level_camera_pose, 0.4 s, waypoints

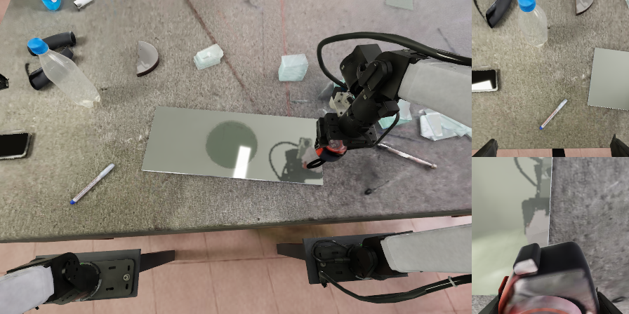R 255 499 223, 0 100 -6, 100 0 -3, 72. L -357 252 197, 0 89 46, 100 -2 4, 92. Camera 571, 3 93 35, 100 -3 0
R564625306500600494600500497072 L411563299500589546600498504092

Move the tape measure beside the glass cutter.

R577626304500600499599501512060
